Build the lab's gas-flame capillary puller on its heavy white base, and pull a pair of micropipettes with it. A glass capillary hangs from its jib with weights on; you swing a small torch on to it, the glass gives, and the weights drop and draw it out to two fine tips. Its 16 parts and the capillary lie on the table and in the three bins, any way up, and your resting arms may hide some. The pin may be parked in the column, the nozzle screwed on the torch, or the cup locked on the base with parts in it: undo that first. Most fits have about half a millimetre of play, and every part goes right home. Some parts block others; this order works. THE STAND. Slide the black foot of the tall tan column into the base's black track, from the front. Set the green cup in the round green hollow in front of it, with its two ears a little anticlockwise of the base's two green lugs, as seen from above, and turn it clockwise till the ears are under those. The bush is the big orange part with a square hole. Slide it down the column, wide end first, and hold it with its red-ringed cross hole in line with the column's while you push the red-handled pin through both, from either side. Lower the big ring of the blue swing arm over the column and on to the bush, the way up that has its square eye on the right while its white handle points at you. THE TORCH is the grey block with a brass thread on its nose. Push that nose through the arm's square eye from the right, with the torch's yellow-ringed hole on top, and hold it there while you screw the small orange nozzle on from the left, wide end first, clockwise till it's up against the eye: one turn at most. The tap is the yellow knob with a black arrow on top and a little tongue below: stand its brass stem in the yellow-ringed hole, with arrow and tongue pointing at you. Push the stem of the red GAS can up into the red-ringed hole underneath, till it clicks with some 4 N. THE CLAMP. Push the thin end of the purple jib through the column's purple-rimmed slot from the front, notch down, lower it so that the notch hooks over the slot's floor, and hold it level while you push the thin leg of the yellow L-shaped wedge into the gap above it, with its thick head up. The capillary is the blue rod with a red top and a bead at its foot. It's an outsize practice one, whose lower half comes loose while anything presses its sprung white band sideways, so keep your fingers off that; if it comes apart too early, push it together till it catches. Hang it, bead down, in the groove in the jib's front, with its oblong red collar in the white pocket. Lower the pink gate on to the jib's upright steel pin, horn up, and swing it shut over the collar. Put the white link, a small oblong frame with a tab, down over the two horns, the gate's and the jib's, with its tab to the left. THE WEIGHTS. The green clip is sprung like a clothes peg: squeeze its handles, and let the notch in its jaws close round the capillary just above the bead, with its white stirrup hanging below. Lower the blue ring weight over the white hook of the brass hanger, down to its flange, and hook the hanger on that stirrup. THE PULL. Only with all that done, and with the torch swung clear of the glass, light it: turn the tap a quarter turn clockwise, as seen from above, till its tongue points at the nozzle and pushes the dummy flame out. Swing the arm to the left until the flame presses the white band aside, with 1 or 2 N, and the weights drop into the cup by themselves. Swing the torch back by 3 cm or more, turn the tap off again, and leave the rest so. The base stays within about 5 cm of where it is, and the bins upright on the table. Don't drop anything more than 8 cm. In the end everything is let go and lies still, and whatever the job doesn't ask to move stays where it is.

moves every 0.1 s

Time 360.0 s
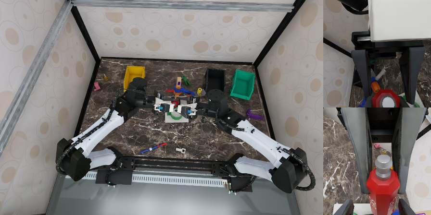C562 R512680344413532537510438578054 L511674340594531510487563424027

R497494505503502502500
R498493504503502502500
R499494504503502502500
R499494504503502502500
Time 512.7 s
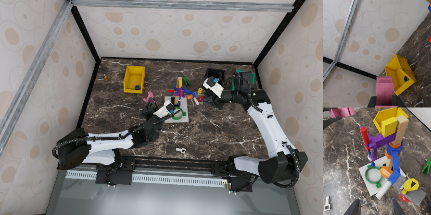C562 R544680353428561533544503590036 L485688354498507600548588495021

R496499490480500510500 L529481480504503509490
R496499490483499509500 L521484485504502506490
R496499489482499509500 L521485487504502507490
R495498488481499510500 L524485487504503508490
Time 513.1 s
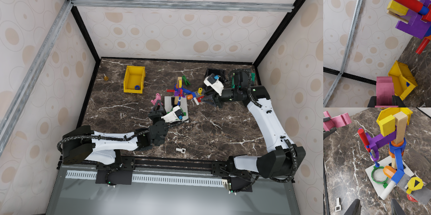C562 R544680354425560527545516588036 L495684349504504600538592494021

R495497489480500510500 L532482484505505509490
R494498489477500511500 L537481484505507511490
R494498489476500512500 L537482486506507512490
R494498489477500512500 L530484489505506511490
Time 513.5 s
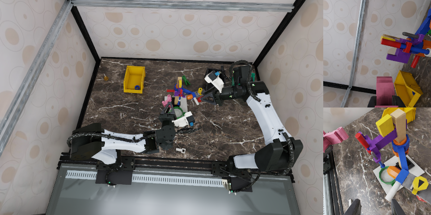C562 R543680354421558520545532583036 L507680344513501599524597496021

R494498488475500513500 L532486492506508512490
R493497488473501514500 L536487493507510514490
R494497491473501513500 L538490497507512515490
R494498493474501513500 L537492499507512515490
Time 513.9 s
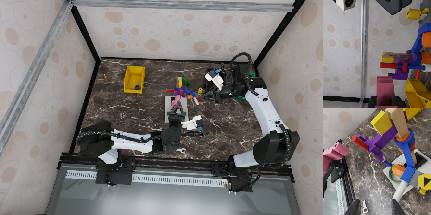C562 R542681355417554512544551574036 L517679343521498598507600500021

R495497492480500510500 L527493506506510511490
R496496490486500508500 L521494511505508506490
R497494489490499507500 L513496514503505502490
R497493490492499506500 L508497515502503498490
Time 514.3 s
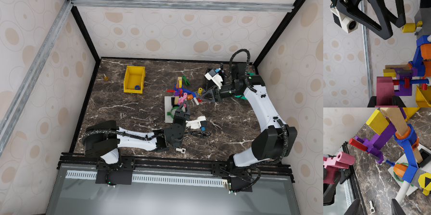C562 R542682355415552508543558569036 L522679346528497596496600504021

R497494490492499506500 L506497512501502496490
R497494490493499506500 L504497510501501495490
R498495491494499505500 L503497509501501495490
R499497494495499503500 L502497509501501495490
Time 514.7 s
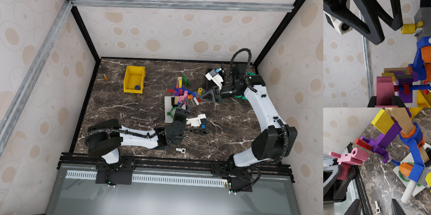C562 R541681353413549506540563567036 L523680349528497596495600504021

R499498496497500501500 L502496507500501495490
L501496507500501495490
L501498507500501495490
L500499508500500495490
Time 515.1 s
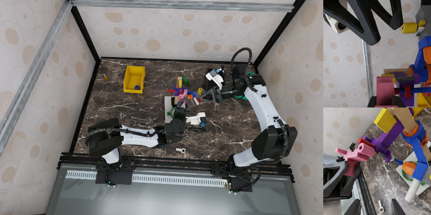C562 R541680353413548505539565565036 L523681351528497596495600504021

L500499506500500495490
L501498503500500495490
L501496501500501494490
L501496501500501494490
L501496501500501494490
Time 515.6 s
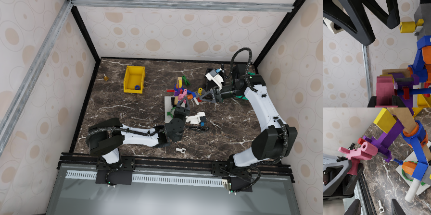C562 R541680353413548505539565565036 L523681352528498596495600504021

L500496501500500494490
L500496501500500495490
L500497501500500496490
hold
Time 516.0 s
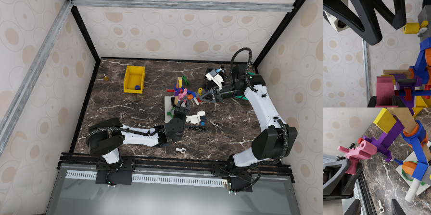C562 R541680353413548505539565565036 L523680352528496596499600504021

hold
hold
hold
L501501500
L502503500500501501490
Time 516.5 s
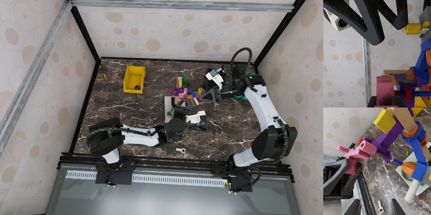C562 R541680353413548505539565565036 L523680352529496596500600504021

L501504500
L500505500
L499505500
L499506500
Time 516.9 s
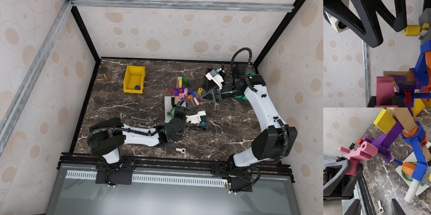C562 R541680353413548505540565565036 L524681352529496596501600504021

L499506500
L498505500
L498505500
L498505499
L498505499
L498505499
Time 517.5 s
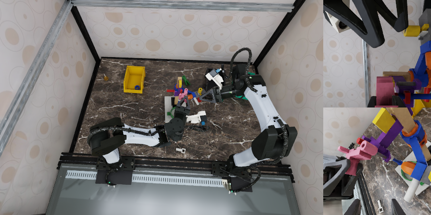C562 R541680353413549505540565565036 L524681352529496596501600504021

L498505499
L498504499
L499502499
hold
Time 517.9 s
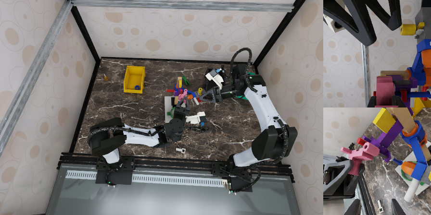C562 R541680353413549505540565565036 L523682352529496596499600504021

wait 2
L500501500
L500502500499501500490
L500503500
L500504500
L500505500
L500506501
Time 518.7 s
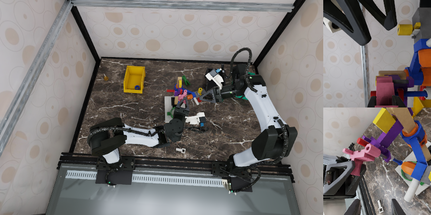C562 R541680353413549505540565565036 L523683352530497595499600503021

L500507501
L501508501
L501510501
L501510501
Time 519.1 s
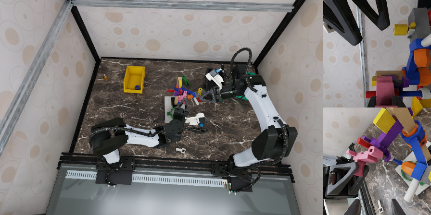C562 R541680353413549505540565565036 L523685352530497595499600503021

L500509501
L501508501
L501508501
L501508501
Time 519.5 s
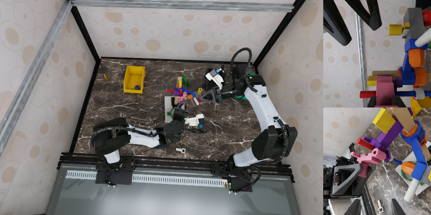C562 R541680353413549505540565565036 L523688352530497595499600503021

L501507501
L501505501
L501503501
L501503501
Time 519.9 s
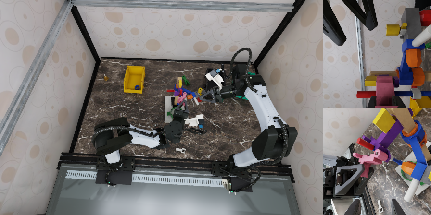C562 R541680353413549505540565565036 L523689352530497595499600503021

L501503501
L501503501
L501502501
hold
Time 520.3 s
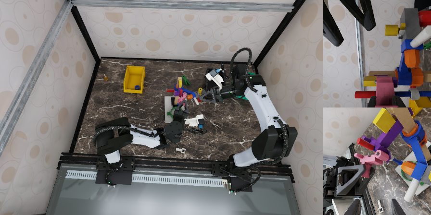C562 R541680353413549505540565565036 L523689352530497595499600503021

hold
hold
L502501499500505501490
L504501498500511502490
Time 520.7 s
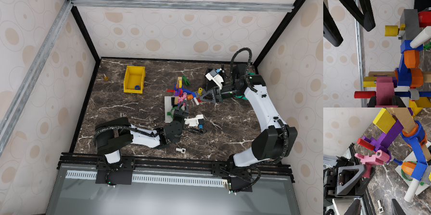C562 R541680353413549505540565565036 L523690352531497595500600503021

L503501498500514502490
L502500497500516503490
L502500497500516503490
L502500497500516503490
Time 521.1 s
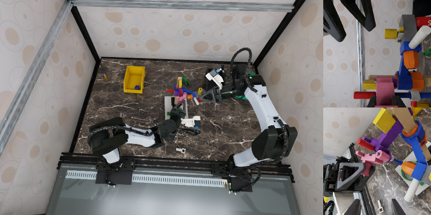C562 R541680353413549505540565565036 L522690353543496590500600504021

L502500497499516503490
L502500497499516503490
L502500497499516503490
L502500496499516503490
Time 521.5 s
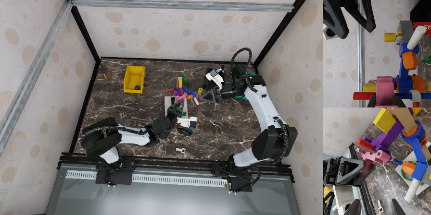C562 R541680353413549505540565565036 L521690353554497584500600504021

L502500496499516502490
L502500496499516502490
L502500496500516502490
L501500495500516503490
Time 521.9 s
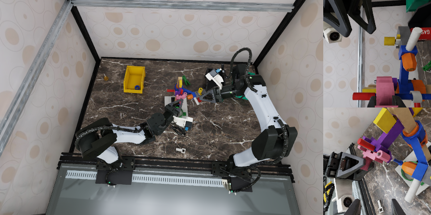C562 R541680353413549505540565565036 L520689353565498576500600503021

L501500495499516503490
L501500495499516503490
L501500495499516502490
L501500495500516502490
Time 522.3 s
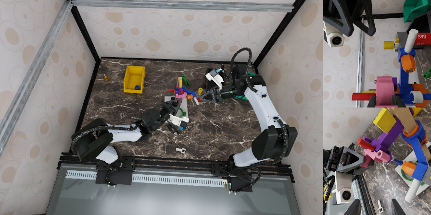C562 R541680353413549505540565565036 L519689354575499567499600503021

L501500495500516502490
L501500494499516502490
L500499496499514502490
L499500498499512502490
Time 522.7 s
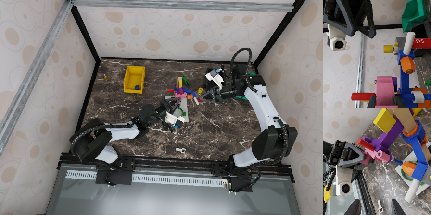C562 R541680353413549505540565565036 L518689355583499556499600503021

L499499498499509502490
L499499499499504501490
L499498502499500501490
L498498503
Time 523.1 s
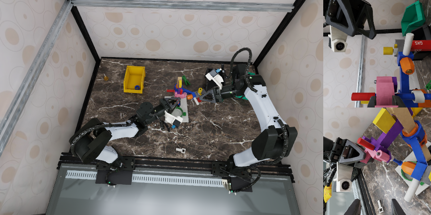C562 R541680353413549505540565565036 L517689355585499553499600503021

L498498503
L499498502
hold
L500498500
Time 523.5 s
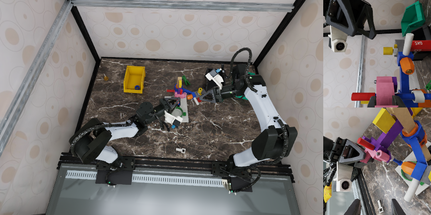C562 R541680353413549505540565565036 L517689355585499552499600503021

L501498499499500501490
hold
L502499500
L502499500
L502499500
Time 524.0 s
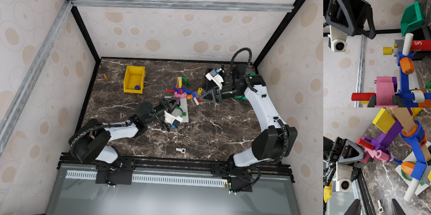C562 R541680353413549505540565565036 L517689355585500552499600503021

hold
hold
hold
hold
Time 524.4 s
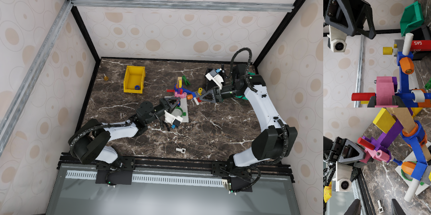C562 R541680353413549505540565565036 L517689355585500552498600502021

hold
L500499501501500500535
L500499501500500500535
L500498500501500500528
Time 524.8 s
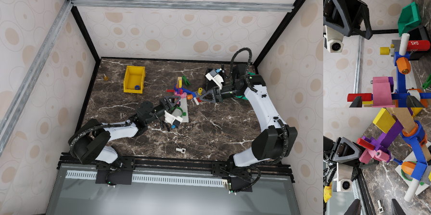C562 R541680353413549505540565565036 L517691355585503552497600501054

L500495500
L500494500
L500495500
L495495495501501499500
L489496492
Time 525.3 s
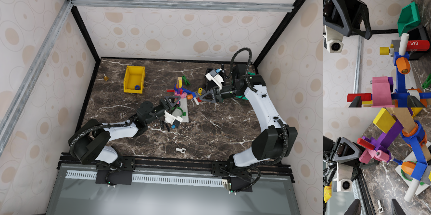C562 R541680353413549505540565565036 L517690355585502552497600501055

L479498484499501500500
L471506477497502502500
L467523474489504504500
L469535473482506505500
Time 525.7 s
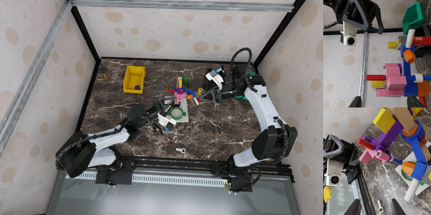C562 R541680353413549505540565565036 L508686349585499553500600501055

L480536480483506506500
L488541483478507507500
L493544486475507507500
L494547485471506507500
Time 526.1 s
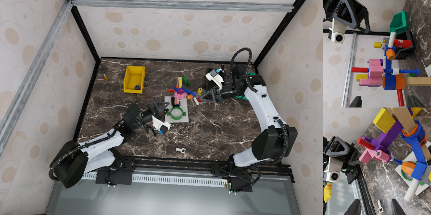C562 R541680353413549505540565565036 L503692346587511549496599485055

L496546483471506507500
L499544480470506507500
L500542479470505507500
L501538479470504506500
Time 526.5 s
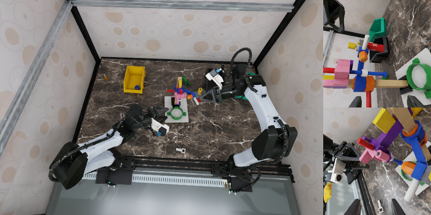C562 R541680353413549505540565565036 L502703341587528541489591460055

L503534479471503506500
L505532478472503507500
L506532476471503508500
L505533474471502508500
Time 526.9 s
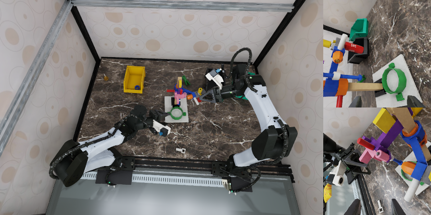C562 R541680353413549505540565565036 L503711337585543532484578439055

L505532473471501509500
L505532472471500509500
L504531472471499510500
L503530472472498511500
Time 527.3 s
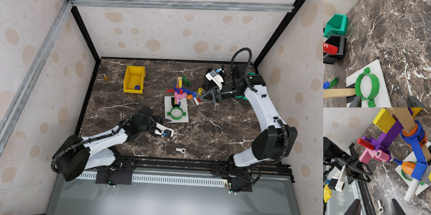C562 R541680353413549505540565565036 L505718329581556519478558421055

L502529472472497512500
L502528472473496513500
L501528472473495514500
L499528471474494515500
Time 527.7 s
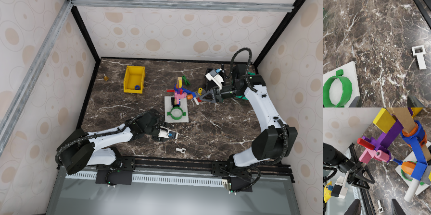C562 R541680353413549505540565565036 L508724321574567506476535410055

L497527471474494516500
L497524471476494516500
L497522472477494516500
L496517478483495513500
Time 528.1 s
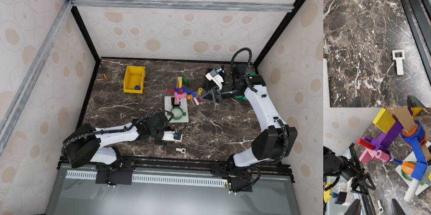C562 R541680353413549505540565565036 L509728314565576495477513403055

L497517482486496511500
L498517485489497509500
L500517486490498508500
L500514488492499507500
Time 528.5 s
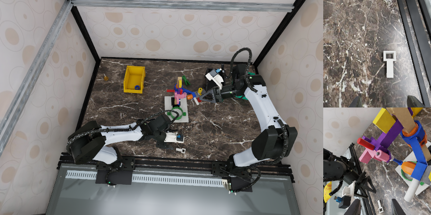C562 R541680353413549505540565565036 L510731311560579490480502402055

L500512490494500506500
L500512492496501505500
L499514492497502504500
L499515492498502504500
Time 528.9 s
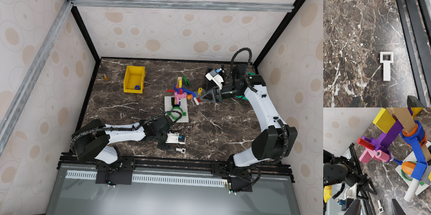C562 R541680353413549505540565565036 L511733309558581488481499402055

L500513493499502503500
L499511494499502502500
L497509495499502502500
L496509496498501503500
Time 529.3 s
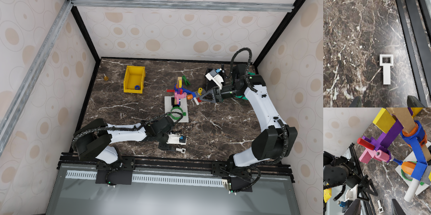C562 R541680353413549505540565565036 L513734309558580488480499402055

L495509495498501503500
L495509495498502503500
L495508495498502503500
L496506496
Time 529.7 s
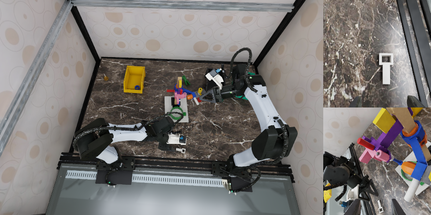C562 R541680353413549505540565565036 L512735309557581487480498402055

L496505496
L496503496
L497502496
L497502496
